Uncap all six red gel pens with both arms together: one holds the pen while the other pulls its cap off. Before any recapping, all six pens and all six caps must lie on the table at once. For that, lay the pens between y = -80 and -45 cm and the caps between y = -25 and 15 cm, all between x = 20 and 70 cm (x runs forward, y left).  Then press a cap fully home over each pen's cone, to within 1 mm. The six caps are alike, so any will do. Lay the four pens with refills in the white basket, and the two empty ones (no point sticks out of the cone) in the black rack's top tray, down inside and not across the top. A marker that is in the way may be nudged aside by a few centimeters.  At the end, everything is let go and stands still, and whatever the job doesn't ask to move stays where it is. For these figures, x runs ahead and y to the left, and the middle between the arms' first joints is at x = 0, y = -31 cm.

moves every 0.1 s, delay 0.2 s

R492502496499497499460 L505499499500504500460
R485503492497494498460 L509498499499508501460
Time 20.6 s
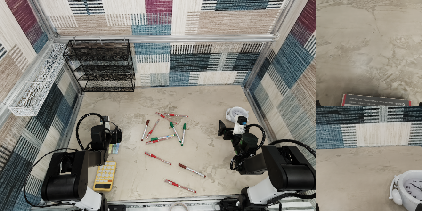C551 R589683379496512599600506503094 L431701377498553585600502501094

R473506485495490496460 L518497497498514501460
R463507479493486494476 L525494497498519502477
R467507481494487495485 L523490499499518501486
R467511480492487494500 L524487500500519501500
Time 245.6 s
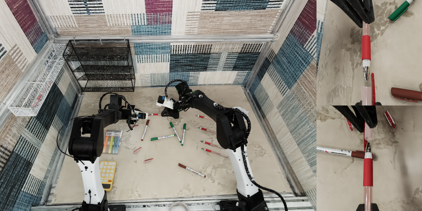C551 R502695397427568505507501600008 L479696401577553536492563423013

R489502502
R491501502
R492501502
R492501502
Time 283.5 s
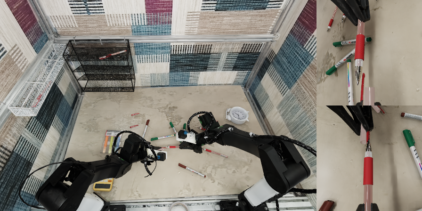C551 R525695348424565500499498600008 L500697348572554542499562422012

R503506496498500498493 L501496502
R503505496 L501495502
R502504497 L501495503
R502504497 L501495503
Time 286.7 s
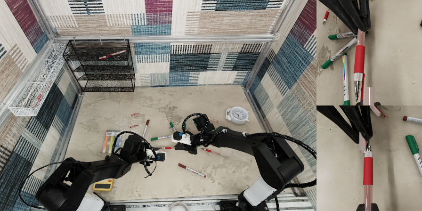C551 R519698348424565501499498600008 L498699348569557544500561421012

R492503494498497500493 L506491501502502497490
R492503494498497500493 L506490501503503497490
R492503494498497500493 L506490501503503497490
R492502494498497500493 L507490500503503497490
R492502493498497500493 L507490500502503497490
R496503494498497500493 L507490500502503497490
R500503494498497500493 L507490500503503496490
R506503494498497500493 L507490500503503496490
R513503493498497500493 L507490500503503497490
R520503493498498500493 L507491500502503497490
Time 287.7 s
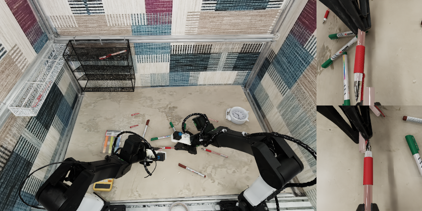C551 R519698348424565501499498600008 L498699348569557544500561421012

R524505493 L505493501502502498490
R528506494498499497493 L502495503
R529508495498500496493 L499498505
R525510496498501495493 L497500504
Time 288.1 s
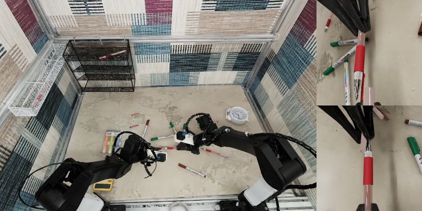C551 R523696347421561498496498600008 L501697347573554541498562422012

R523511496499501494493 L496502503
R521511497499501494493 L496503503
R514500504503500499493 L494517495494498504490
R504485517509499505493 L486550482483499511490
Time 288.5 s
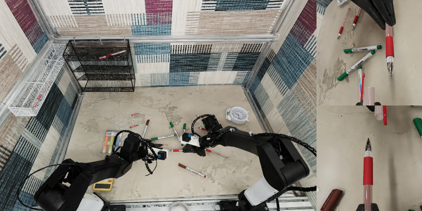C551 R531703341427568492497509600008 L504683353578539549505574433012

R496481520511499507493 L484562478479499514490
R491480520512499508493 L485556479480499513490
R487479521512499509493 L488543483484499511490
R484479522512499509493 L491530487488499508490
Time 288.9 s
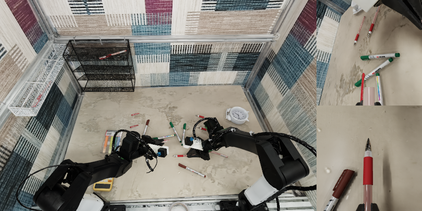C551 R535705341430570491498511599008 L503689351577543548504571430012

R481478522512500509493 L493522490490499506490
R480478521511500509493 L495518491492500505490
R482478522511500509493 L496514493493500504490
R484478524511500510493 L497509495495500503490
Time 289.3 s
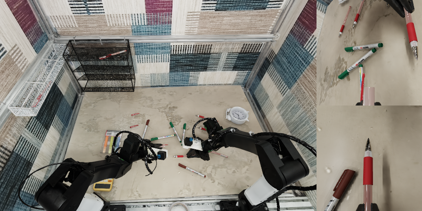C551 R534705340430571490497510599008 L501694350574550546501567425012

R486478524511500510493 L499505497497500502490
R485477524512500510493
R485476525512500510493 L501498500
R485476525512500510493 L501496502
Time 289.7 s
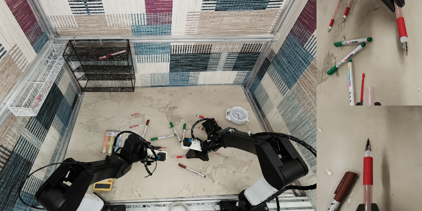C551 R533705340431571490497511599008 L500697348572554543499563422012

R486477523511500510493 L501496502
R488479520510500509493 L501496502
R491484513507500507493 L502496502
R495489508505500505493 L502496502
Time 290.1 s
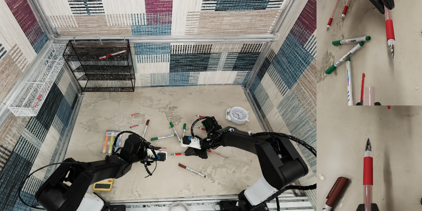C551 R531702344427568494497505600008 L500697348572555543499562422012

R497492505504500503493 L502496502
R499495503 L501496502
R500498502 L501496502
L501496502
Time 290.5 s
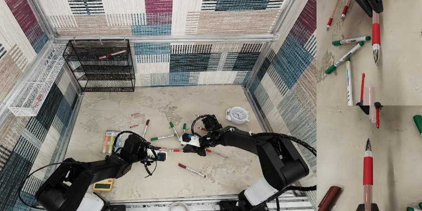C551 R529699346424565497496500600008 L500697348572555543499562422012

L501496502
L501497501
L501498501
L501498500
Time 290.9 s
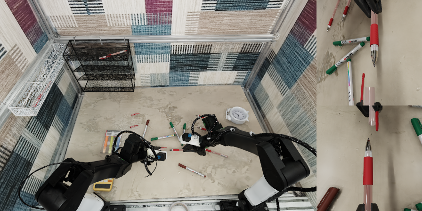C551 R529699346424565497496500600008 L500697348572554543499563422012

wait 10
R497497501500501497493
R494493503500503495493
R491494503500503496493
R490497500500502497493
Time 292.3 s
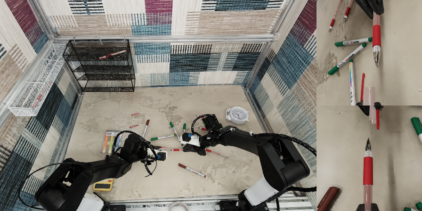C551 R529699347425566498497500600008 L500696349572554544500563423012

R492500498
R494500499
R495499501
R497499502
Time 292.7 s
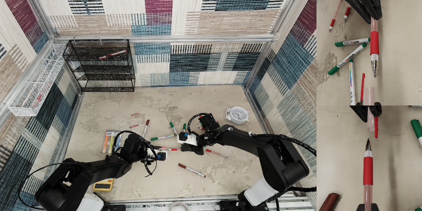C551 R526698346427568497498502600008 L500696349572554544500563423012

R497498503
R497498503
R497498502
R497498502
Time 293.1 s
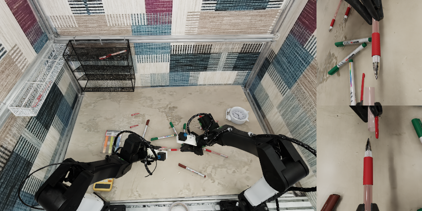C551 R526698346427569498499502600008 L500696349572554544500563423012

R498498501
R499498501
hold
hold
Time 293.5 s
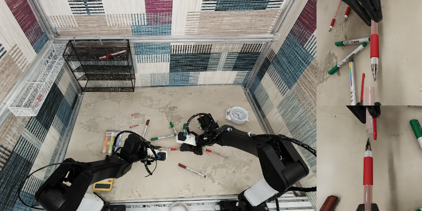C551 R526698346427569499499501600008 L500696349572554544500563423012

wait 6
R498500501499499501493
R497499502499498502493
R497499502
R498500501
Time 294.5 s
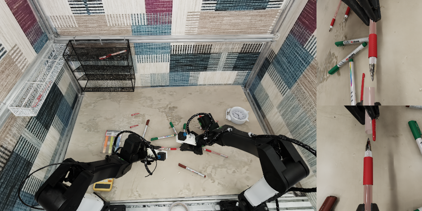C551 R526697347427568500499500600008 L500696349572554544500563423012

R499503499
R500503500
R500503500
R500503500
R500503500
R500503499
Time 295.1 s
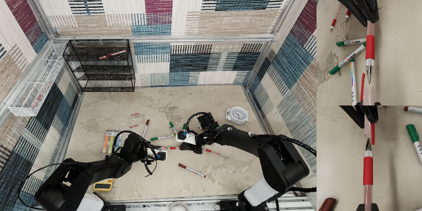C551 R525697347426568499498500600008 L500696349572553544500564423012

R501502499
R502502499
R502502499
R501502499
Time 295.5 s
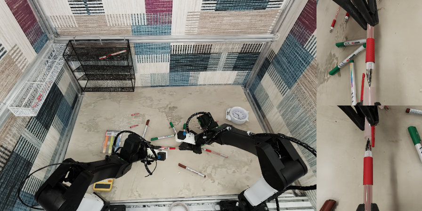C551 R524697347426567498497500600008 L500696349572553544500563423012

R501502499
R501502499
R501501499
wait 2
R500500500
R498500500
R497500500
R496500501
R494501502500499501493
R491501502
R488501502
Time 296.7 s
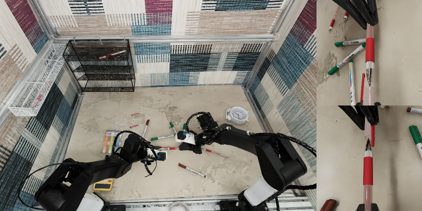C551 R524697347426567497497501600008 L500696348572554544500563423012

R486500501
R489500501
R489500501
R489500501
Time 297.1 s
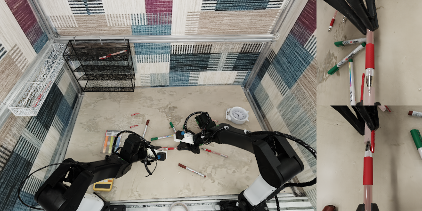C551 R522698347425566496496502600008 L500696348572554544500563422012

R489500501
R489500501
R487499501
R489499501
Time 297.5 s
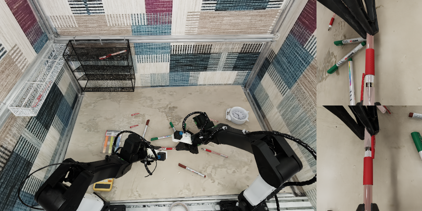C551 R520698347425567496496502600008 L500697349572554544500563422012

R491499502
R494499502
R494499502
R494499501
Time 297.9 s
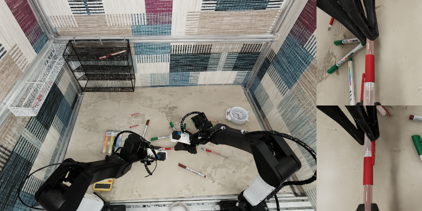C551 R519698347426567496496502600008 L500697349572554544500563422012

R495499501
R496499502
R497499502
R497499502
R497499502 L501498501
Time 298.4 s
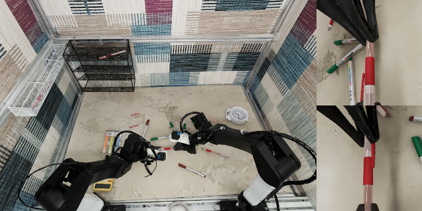C551 R518698347426567496496502600008 L500697348571554544500563422012

R498499502 L501498501
R498499502 L502498500
R499499501 L502498500
L502498500
L502498500
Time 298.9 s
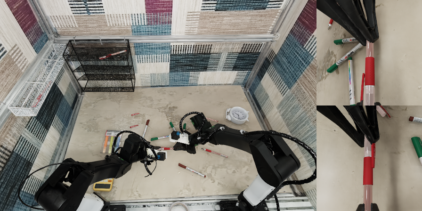C551 R518698347426567496496501600008 L500697349571554544500563422012

L502498500
L502498500
L502498500
L502498500
R496499500 L504498500
R494499500 L507498500
R491498501 L509498500
R489498500 L512497500
R487497500 L514496500
R485495501 L516494500
R485493501502499503494 L516491500502502498490
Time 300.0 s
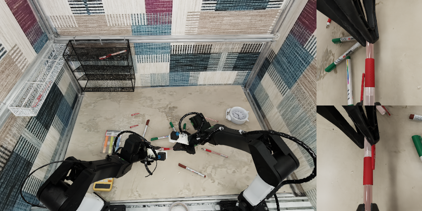C551 R517699347427568497497502600008 L499699349570556544500562421012

R486490501502498504494 L517488500503503497490
R490489502503498505494 L513485500503504496490
R493488502502498505494 L510485499503504496490
R496488501502497505494 L507485499503504495490
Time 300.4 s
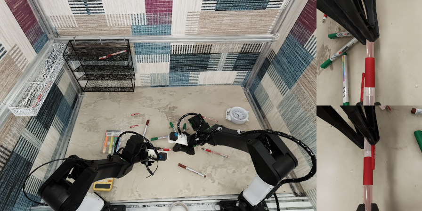C551 R517701347428570497498503600008 L499700349568558545501561421012

R495489501502497505494 L507485499503504495490
R498489501502497505494 L505485499503504496490
R501489501502497505494 L502485498503504496490
R504489501502497505494 L499485498503504496490
R504490500502497505493 L500486498503504496490
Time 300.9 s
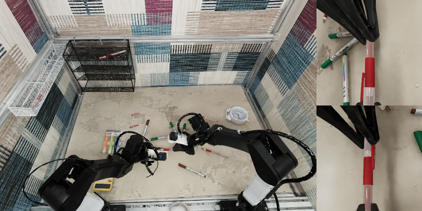C551 R517700347428569497498503600008 L499700349568557545501561421012

R505491499502498504493 L501488497502504496490
R505492498501497503493 L502489496501504496490
R505492498501497503493 L502489496501504496490
R505492498501497503493 L503489496501504496490
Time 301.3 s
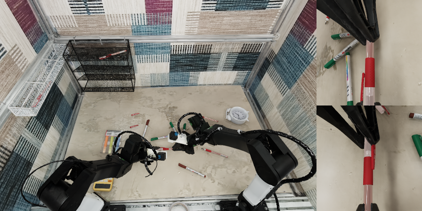C551 R516700347427568497498502600008 L499699349569557545500563422012

R505492498501497503493 L503490496501504496490
R505494498501498502493 L503491496501503496490
R504497498 L502495497500502498490
R503500498 L501499498
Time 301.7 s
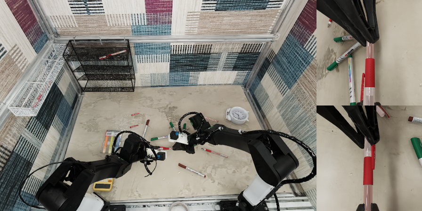C551 R517698347425566497496501600008 L499697349571554545500564423012

R503502498
R502502498 L499502500
R502502499 L499502500
R502502499 L499502500
